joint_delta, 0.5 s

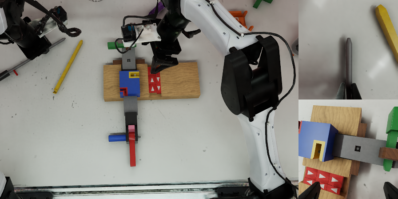R joints 25 138 120 -76 -29 -77, 379 -43 59, -24 41 -88, 96 22 -17, 92. L joints -3 121 86 -48 11 50, 420 251 21, 11 -21 -97, -80 -60 3, 7. Camera 0 0 854, 31 -5 -95, -3 -100 4

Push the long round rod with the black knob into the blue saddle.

L366314335481523622493
